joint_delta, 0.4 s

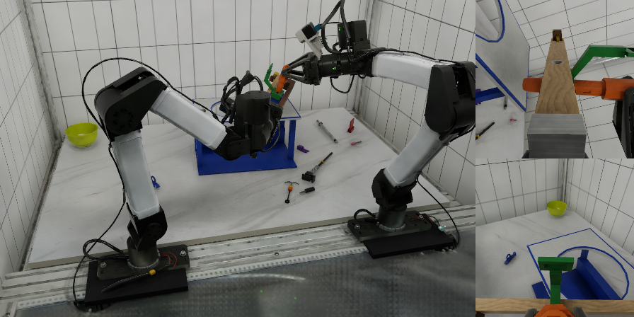R joints 13 63 58 -13 -47 -16, 297 -114 330, 47 85 -22, 88 -48 3, 23. L joints -74 83 41 41 -47 -74, 224 -50 255, 88 -47 -2, -11 -26 96, 24. Camera -759 259 685, 85 -19 -49, -22 -98 0

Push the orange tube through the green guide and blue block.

R501503494503503500477 L497502505517510499476
